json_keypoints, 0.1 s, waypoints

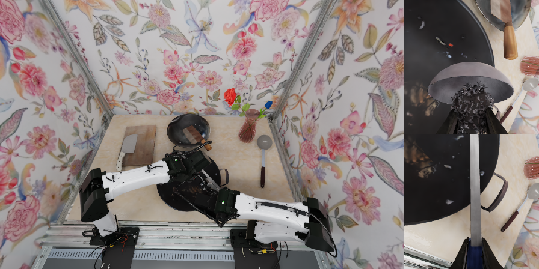R 146 -170 136, 60 -15 -78, 56 -62 55, 18. L 267 -44 156, 57 -18 -80, 58 -61 54, 31. Camera -124 -72 875, 64 0 -77, 1 -100 1
{"right": {"points": [73.8, -151.6, 230.2, 135.7, -157.7, 125.8, 156.8, -181.4, 146.6]}, "left": {"points": [198.6, -22.4, 252.5, 281.6, -59.1, 170.0, 252.4, -28.0, 142.4]}}

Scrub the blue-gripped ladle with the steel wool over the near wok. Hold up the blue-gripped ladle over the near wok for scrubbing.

{"right": {"points": [73.4, -151.6, 229.8, 139.8, -164.2, 130.2, 151.0, -176.6, 141.2]}, "left": {"points": [198.5, -22.2, 258.4, 272.3, -48.6, 167.1, 260.7, -36.3, 156.3]}}
